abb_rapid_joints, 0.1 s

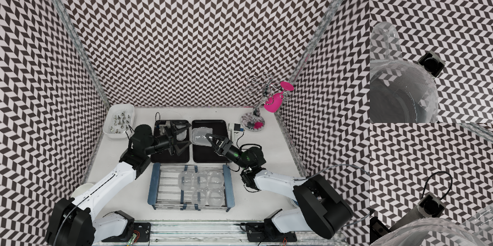R joints 30 82 29 69 -27 70, 304 -42 282, 52 82 24, 50 -7 -86, 74. L joints -26 70 47 19 41 -98, 295 43 311, 39 -92 -5, 21 3 98, 91. Camera -112 52 887, 63 0 -78, 0 -100 0
T_ROB_R: MoveAbsJ [30.0,81.8,28.9,68.9,-26.8,69.7], vmax, fine, tool0;
T_ROB_R: g_MoveTo 73.6;
T_ROB_L: MoveAbsJ [-26.2,70.0,47.0,19.3,40.7,-98.4], vmax, fine, tool0;
T_ROB_L: g_MoveTo 90.9;

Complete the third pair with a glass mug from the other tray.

T_ROB_R: MoveAbsJ [30.0,81.7,28.9,69.0,-26.6,69.7], vmax, fine, tool0;
T_ROB_R: g_MoveTo 31.4;
T_ROB_L: MoveAbsJ [-23.5,69.8,46.6,19.0,46.5,-98.2], vmax, fine, tool0;
T_ROB_L: g_MoveTo 91.4;
